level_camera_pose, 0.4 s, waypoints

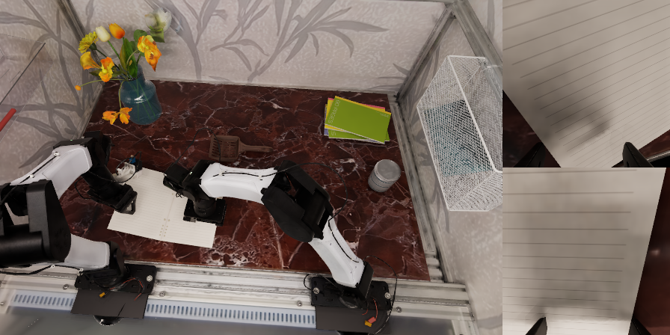R -115 845 345, -6 100 -1, 99 6 -14, 64. L -347 804 367, 10 99 -8, 90 -12 -42, 62. Camera 860, 2 85 53, 100 -2 0
R471711336494600499599506486064 L413701342510599492590488458062

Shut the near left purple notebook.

R468713337489599501598511486064 L417701342526596511588481457062
